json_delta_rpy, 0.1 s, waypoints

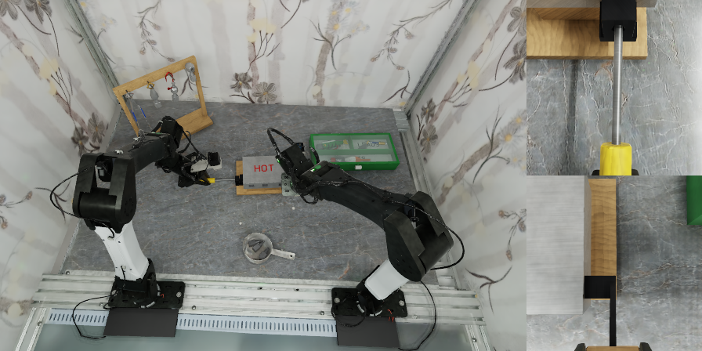R 318 -103 103, 49 4 -87, 9 -100 0, 30. L 345 181 61, 5 -57 -82, -100 -9 0, 16. Camera -149 -6 903, 53 0 -85, 3 -100 1

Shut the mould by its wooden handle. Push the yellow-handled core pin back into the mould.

{"right": {"position": {"x": -2.0, "y": 2.0, "z": 3.2}, "rotation": {"roll": 0.1, "pitch": -0.5, "yaw": 0.1}, "grip": 0.00}, "left": {"position": {"x": 0.3, "y": -1.9, "z": 0.9}, "rotation": {"roll": -0.3, "pitch": 0.1, "yaw": -0.3}, "grip": 0.00}}
